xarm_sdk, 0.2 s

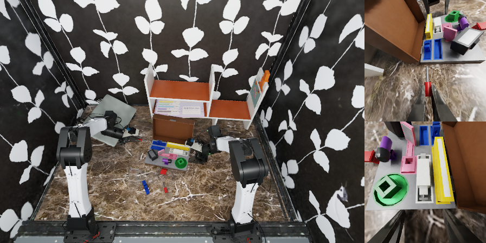R 362 -127 15, 13 69 -71, 98 -20 -2, 70. L 442 170 44, 6 -82 -56, -97 9 -24, 13. Camera -131 -64 882, 65 -1 -76, 0 -100 2
right.set_servo_cartesian([362.5, -127.4, 15.2, -178.7, -44.4, 77.6])
right.set_gripper_position(616)
left.set_servo_cartesian([442.1, 169.6, 43.9, -156.7, -52.2, -114.2])
left.set_gripper_position(111)

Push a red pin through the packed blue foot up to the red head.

right.set_servo_cartesian([368.9, -110.5, 17.0, -179.8, -45.6, 80.8])
right.set_gripper_position(622)
left.set_servo_cartesian([441.9, 169.6, 43.9, -156.8, -52.3, -114.1])
left.set_gripper_position(0)
